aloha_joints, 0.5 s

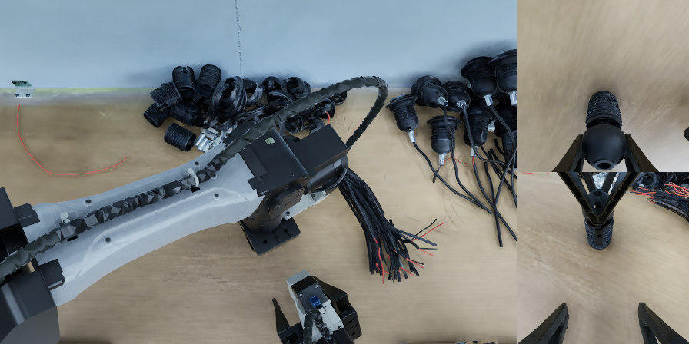R joints 96 80 20 -2 51 54, 103 -64 34, 73 39 -56, 47 -88 1, 67. L joints -58 116 92 -68 0 5, 200 -8 65, -2 2 -100, -89 -46 0, 37. Camera 54 -5 687, 35 0 -93, 0 -100 0
[-1.009, 2.019, 1.601, -1.181, 0.003, 0.079, 0.40, 1.680, 1.393, 0.350, -0.036, 0.884, 0.947, 0.71]

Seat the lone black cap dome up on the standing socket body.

[-1.009, 2.025, 1.577, -1.149, 0.003, 0.078, 0.35, 1.680, 1.393, 0.350, -0.036, 0.884, 0.948, 0.72]
